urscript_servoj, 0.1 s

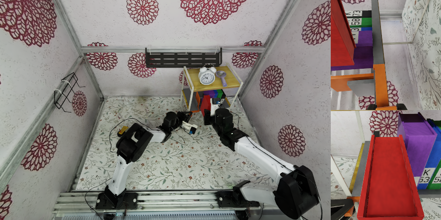R joints 23 73 49 2 16 7, 394 -185 251, 93 10 -34, 10 -99 0, 30. L joints -39 125 70 47 13 91, 443 -99 156, 61 -78 -11, -6 9 -99, 18. Camera -122 64 880, 64 -1 -77, -2 -100 0
servoj([0.4078, 1.2685, 0.8481, 0.0407, 0.2753, 0.1239]) # right
rq_move(173) # right
servoj([-0.6734, 2.1788, 1.2298, 0.8238, 0.2212, 1.5937]) # left
rq_move(205) # left

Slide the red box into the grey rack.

servoj([0.3982, 1.3069, 0.8655, 0.0807, 0.2614, 0.1230]) # right
rq_move(203) # right
rq_move(247) # left
